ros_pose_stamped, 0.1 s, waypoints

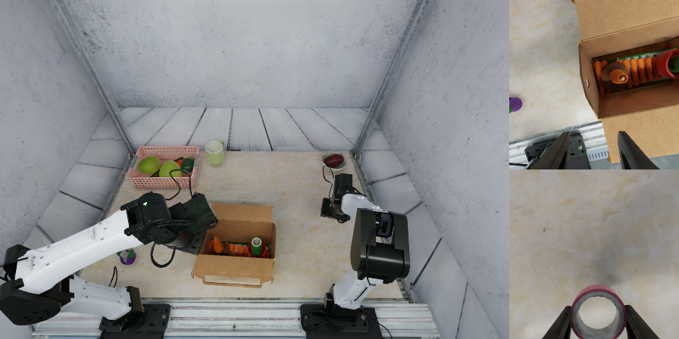R 355 -364 54, 39 -9 -92, -24 -97 -1, 48. L 149 116 247, 33 -3 -94, -26 -96 -6, 46. Camera -145 -56 875, 66 0 -75, 0 -100 1
right_pose: {position: {x: 0.3553, y: -0.3636, z: 0.0545}, orientation: {x: 0.972, y: -0.119, z: 0.204, w: 0.021}}
right_gripper: {position: 0.0477}
left_pose: {position: {x: 0.1495, y: 0.1155, z: 0.2472}, orientation: {x: -0.976, y: 0.135, z: -0.169, w: 0.007}}
left_gripper: {position: 0.0464}

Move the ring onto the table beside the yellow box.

right_pose: {position: {x: 0.3681, y: -0.3507, z: 0.0594}, orientation: {x: 0.970, y: -0.111, z: 0.213, w: 0.023}}
right_gripper: {position: 0.0454}
left_pose: {position: {x: 0.1381, y: 0.1391, z: 0.2428}, orientation: {x: -0.979, y: 0.140, z: -0.146, w: 0.009}}
